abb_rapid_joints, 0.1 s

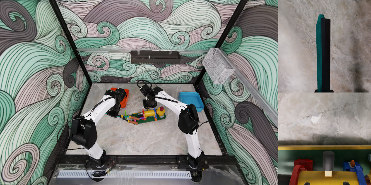R joints 40 123 110 -65 5 27, 371 -22 115, 23 6 -97, 20 -98 -2, 37. L joints -20 94 79 -76 -13 -97, 280 238 142, 7 23 -97, 97 -25 1, 12. Camera -135 54 887, 65 0 -76, 1 -100 1
T_ROB_R: MoveAbsJ [39.5,123.1,110.4,-65.3,5.1,27.2], vmax, fine, tool0;
T_ROB_R: g_MoveTo 37.3;
T_ROB_L: MoveAbsJ [-20.4,94.3,79.0,-76.4,-13.5,-96.7], vmax, fine, tool0;
T_ROB_L: g_MoveTo 11.6;

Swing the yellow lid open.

T_ROB_R: MoveAbsJ [39.7,123.2,110.2,-65.0,6.6,27.6], vmax, fine, tool0;
T_ROB_R: g_MoveTo 37.9;
T_ROB_L: g_MoveTo 0.0;
